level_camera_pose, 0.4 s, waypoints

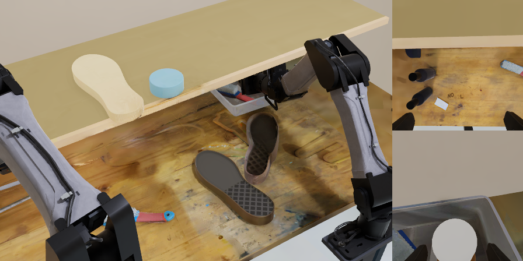R 168 800 1220, -30 40 87, 95 0 32, 62. L -325 543 545, -24 90 37, 86 1 52, 92. Camera 854, 0 64 77, 100 0 0
R542700555470540587595500532062 L419636386476590537586501552092

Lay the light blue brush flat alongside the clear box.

R542692555473528592596500528062
